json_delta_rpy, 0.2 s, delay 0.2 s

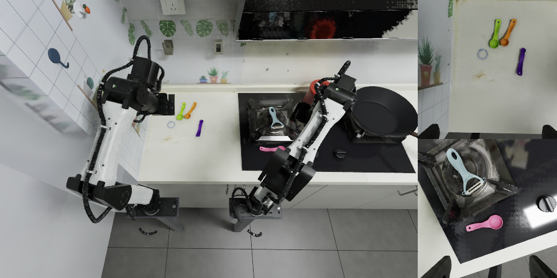R 259 -366 232, 35 -1 -94, -43 -89 -15, 73. L 275 152 303, 48 -1 -88, 1 -100 2, 94. Camera -168 -45 887, 48 3 -88, 2 -100 -2

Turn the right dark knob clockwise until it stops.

{"right": {"position": {"x": -2.9, "y": -21.8, "z": -13.6}, "rotation": {"roll": 2.1, "pitch": 1.6, "yaw": -4.8}, "grip": 0.70}}
